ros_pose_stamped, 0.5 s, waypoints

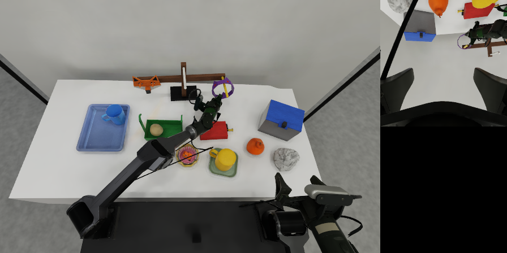R 109 -310 322, 89 0 -45, 4 100 7, 99. L 559 -144 86, 87 -39 -29, -18 30 -94, 3. Camera -4 5 859, 46 -1 -89, 2 -100 2
right_pose: {position: {x: 0.1094, y: -0.3096, z: 0.3225}, orientation: {x: 0.034, y: 0.850, z: 0.018, w: 0.526}}
right_gripper: {position: 0.0994}
left_pose: {position: {x: 0.5591, y: -0.1440, z: 0.0860}, orientation: {x: -0.370, y: 0.714, z: -0.463, w: 0.372}}
left_gripper: {position: 0.0027}

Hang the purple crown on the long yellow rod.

right_pose: {position: {x: 0.1094, y: -0.3098, z: 0.3226}, orientation: {x: 0.034, y: 0.850, z: 0.018, w: 0.526}}
left_pose: {position: {x: 0.5601, y: -0.1433, z: 0.0820}, orientation: {x: -0.365, y: 0.714, z: -0.462, w: 0.380}}
left_gripper: {position: 0.0285}
